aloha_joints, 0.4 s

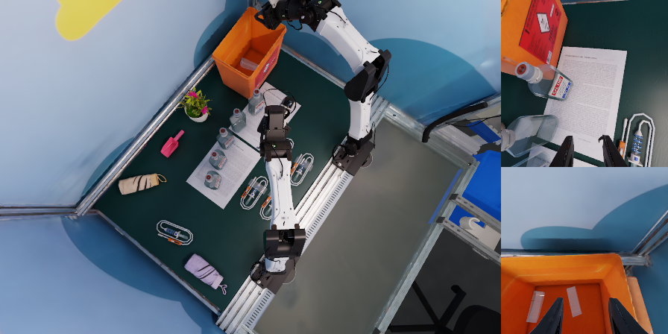R joints -12 123 130 -41 -10 -7, 589 -399 298, 83 0 -56, 1 -100 0, 40. L joints -51 116 106 -37 8 25, 328 -137 193, 32 -60 -74, -95 -25 -20, 29. Camera 211 167 941, 11 -14 -98, -80 -60 0
[-0.885, 2.029, 1.847, -0.648, 0.133, 0.442, 0.31, -0.202, 2.146, 2.271, -0.720, -0.175, -0.127, 0.43]

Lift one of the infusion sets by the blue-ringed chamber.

[-0.944, 2.159, 1.959, -0.919, 0.081, 0.490, 0.31, -0.202, 2.146, 2.271, -0.720, -0.175, -0.127, 0.43]
